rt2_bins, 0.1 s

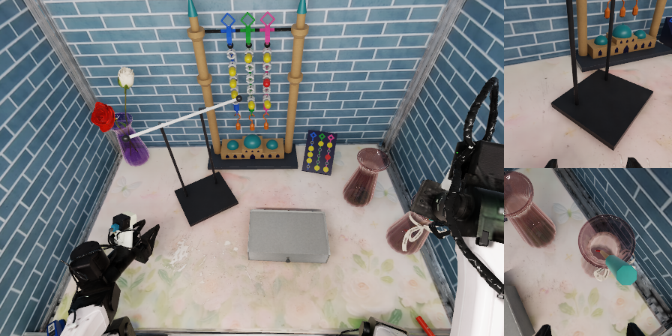R 224 -410 354, 54 -35 -77, -53 -85 1, 49. L 284 282 158, 91 -35 -22, -36 -93 0, 45. Camera -89 -39 847, 65 3 -76, 1 -100 -3

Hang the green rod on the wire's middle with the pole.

0 128 128 128 128 128 128 118 128 128 128 128 128 128 131
